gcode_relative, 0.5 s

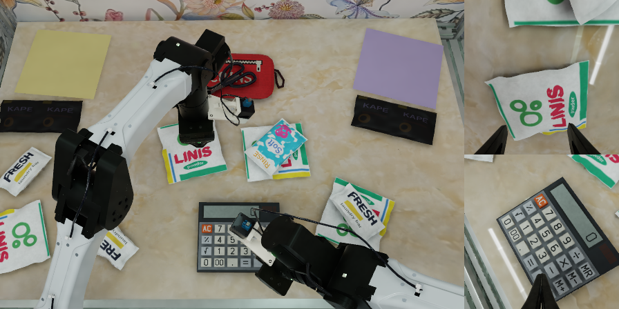R 160 -41 76, 31 50 -81, 85 -53 0, 0. L 420 78 73, 2 -1 -100, -100 -10 -1, 60. Camera -8 1 864, 42 1 -91, 0 -100 -1

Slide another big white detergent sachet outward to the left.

T1 G91 G1 X-1.4 Y-1.7 Z-10.0 A-1.7 B0.6 C0.0 S0.0
T2 G91 G1 X-0.7 Y0.0 Z-0.3 A0.1 B-0.1 C-0.1 S60.4
